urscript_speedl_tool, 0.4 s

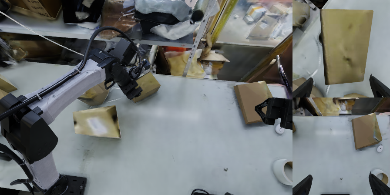R 350 384 137, 5 87 48, 99 1 -12, 92. L -61 583 321, 27 95 18, 56 0 -83, 92. Camera 700, 0 91 42, 100 0 0

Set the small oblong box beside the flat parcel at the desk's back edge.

speedl(in_tool([0.000, 0.000, 0.000, 0.00, 0.00, 0.00]), a=5) # right
rq_move(0) # right
speedl(in_tool([0.002, 0.010, 0.003, -0.01, 0.00, 0.03]), a=5) # left
rq_move(0) # left
